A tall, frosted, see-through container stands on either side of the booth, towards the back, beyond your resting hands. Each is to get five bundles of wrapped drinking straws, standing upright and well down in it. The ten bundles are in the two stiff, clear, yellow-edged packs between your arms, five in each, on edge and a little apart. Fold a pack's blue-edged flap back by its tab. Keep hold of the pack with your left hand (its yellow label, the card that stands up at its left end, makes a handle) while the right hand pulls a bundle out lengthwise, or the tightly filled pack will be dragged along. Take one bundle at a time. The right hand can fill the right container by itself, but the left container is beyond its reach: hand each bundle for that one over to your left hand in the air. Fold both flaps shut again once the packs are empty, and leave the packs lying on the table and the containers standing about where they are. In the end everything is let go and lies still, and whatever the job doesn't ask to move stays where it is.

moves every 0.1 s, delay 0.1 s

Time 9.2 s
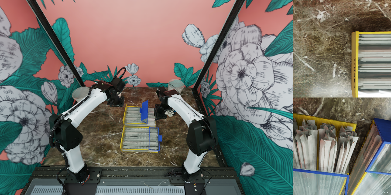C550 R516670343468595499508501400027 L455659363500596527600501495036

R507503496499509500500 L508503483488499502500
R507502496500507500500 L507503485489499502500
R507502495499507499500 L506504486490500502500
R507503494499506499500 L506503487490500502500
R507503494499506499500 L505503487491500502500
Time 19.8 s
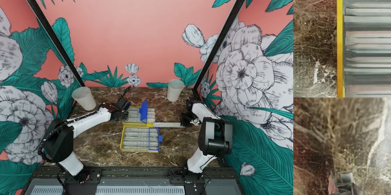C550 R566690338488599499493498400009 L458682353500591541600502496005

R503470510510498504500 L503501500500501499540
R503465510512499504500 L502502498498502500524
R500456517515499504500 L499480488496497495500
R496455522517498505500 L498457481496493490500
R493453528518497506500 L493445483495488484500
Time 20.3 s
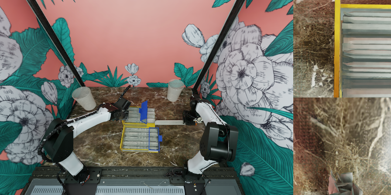C550 R569678340489599509495508400009 L459678354502590543600498499045

R492451532520497506500 L490442488496486481500
R492449533520497506500 L486454492493484481507
R491448534521497506500 L486467491490485482507
R486447536522497506500 L488471490489486481506
R482447537523497506500 L489467490490486480500
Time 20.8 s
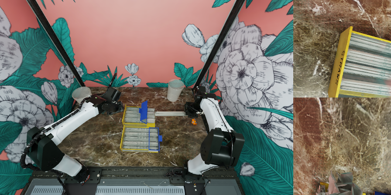C550 R568662349487596526497526403009 L454659356512588545595477519051

R474449536523496506500 L491462491492486479505
R467451536523496507500 L492459492493486479500
R459458535522497506500 L494462491493486478500
R456463535521499506500 L495465491492486478500
R467471529518500505500 L499477489493491484500
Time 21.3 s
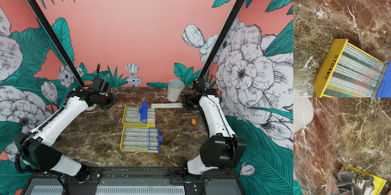C550 R559649357483590541501541409009 L448645359523586546580457541056

R467477527516501505500 L502478490494491484505
R465481526515502504500 L504478490494491483505
R470482523514502504500 L504480491495493486500
R464486523514501504500 L506477494496491484500
R463490524513502504500 L509477495496490483500
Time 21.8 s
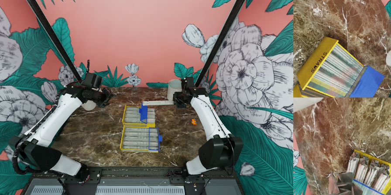C550 R545647362481586547502548413009 L446637360530583548563445555060

R469492523512502504500 L509481495497492485500
R463489524512501505500 L512482495497492484500
R462487526513502505500 L517483494497491482500
R467489525512502505500 L517483495498493484500
R460489526512501505500 L519486496498491483500
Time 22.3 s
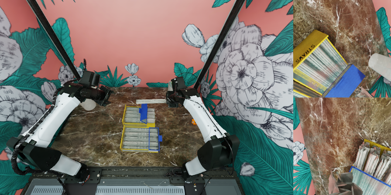C550 R532646364481583552503553416009 L448632361536579550543439566060

R458488528513502505500 L522490497497489483500
R464487527512502505500 L521493496498492486500
R462486526512501506500 L521499497497492486500
R465485525512502506500 L519502499497491486500
R465485525512502506500 L519502500497491486500
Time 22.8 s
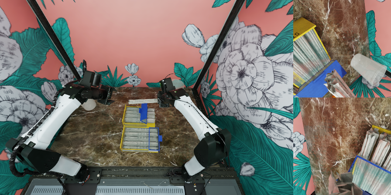C550 R522647366482582555503556417009 L453631363540575553523435573060

R470486522511501506500 L516499499498495490500
R474485522511501506500 L514496498499496491500
R477484522511502506500 L513496497500496492500
R475484522511501506500 L514498496499497493500
R474485521510500507500 L513499495499498493500
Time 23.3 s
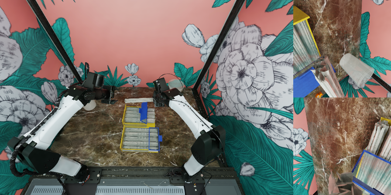C550 R515647368483580557504559419009 L457631364542572556509435576060

R477486521510500507500 L512498495500498494500
R478486520510501507500 L511499495500499494500
R478485520510501507500 L511499494500499495500
R477485520510500507500 L511498494500499495500
R479485519509500507500 L510497494500500496500
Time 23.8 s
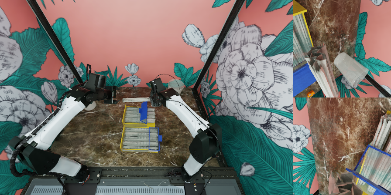C550 R511647369482579558503560420009 L459631365542570558502435576060

R482486518509500506500 L508498493500501497500
R485486517509500506500 L506499493500502498500
R486486517508500506500 L506499493500503498500
R486486517508500507500 L506499492500504498500
R486486517508500507500 L506499492500504499500
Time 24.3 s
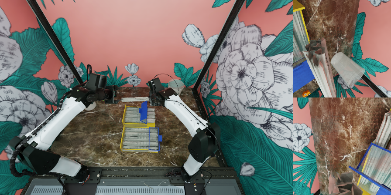C550 R510646370483579559503561421009 L459631365542569559499435576060

R487488514507500506500 L506499493500503499500
R489490511506499505500 L506499495500503499500
R492491509505499504500 L504501497
R495493506504499503500 L502501499
R497496503
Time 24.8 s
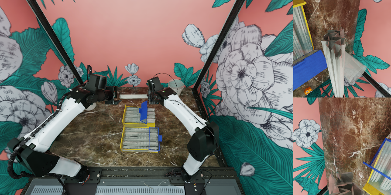C550 R507644374480574564500565424009 L461630363544568558500435576060

R498499501
hold
R500501498
R501502498
R501502498
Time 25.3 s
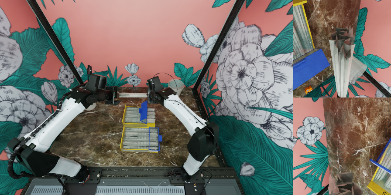C550 R506643374478573565499567425009 L461630363545568558500435576060

R501502498
R501502498
R501502498
R501502498
R501502498
R501502498 L499512509
R501502498 L498521516499501500500
R501502498 L498528520
R501502499 L499530522498501500495
L501527521499500500495
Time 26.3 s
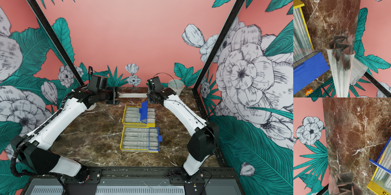C550 R506643374478573565500566425009 L461635367545568557501435576059

L502521518500500499494
L502517516500500499494
L500514513500499499494
L500515512499499500494
L499516511498499500494
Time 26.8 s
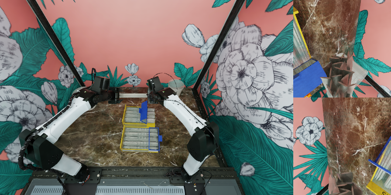C550 R506643374478573565500566425009 L462639371546567558501434575049

L499517511498499501494
L498518511498500501494
L498516509498500501494
L498514507498500500494
L498512505498499500494
